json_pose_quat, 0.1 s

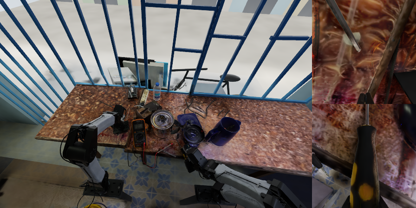R 172 -183 12, 42 17 -89, 45 -89 4, 29. L 337 248 49, 17 -19 -97, 26 -94 23, 4. Camera -83 30 858, 65 2 -76, 6 -100 2
{"right": {"position": [0.172, -0.183, 0.012], "rotation": [0.035, -0.944, -0.230, -0.233], "gripper": 0.029}, "left": {"position": [0.337, 0.248, 0.049], "rotation": [0.107, 0.982, 0.138, 0.073], "gripper": 0.004}}

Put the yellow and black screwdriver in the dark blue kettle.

{"right": {"position": [0.164, -0.184, 0.021], "rotation": [0.048, -0.944, -0.226, -0.237], "gripper": 0.000}, "left": {"position": [0.342, 0.249, 0.063], "rotation": [0.105, 0.981, 0.136, 0.094], "gripper": 0.000}}
